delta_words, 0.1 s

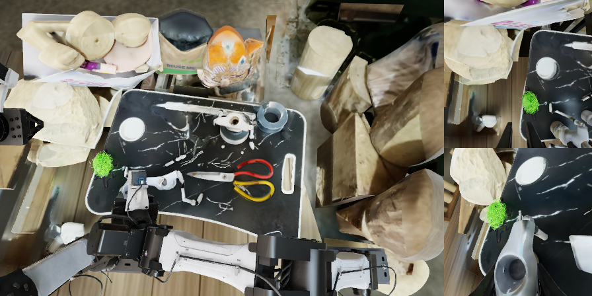R -256 641 91, -47 59 65, 85 51 15, 43. L -414 474 218, 3 89 45, 100 -1 -4, 17. Camera 712, -2 95 32, 100 3 0

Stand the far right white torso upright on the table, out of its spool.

R left 2 up 3 near 1 tipaway 0 open 23 L close 1
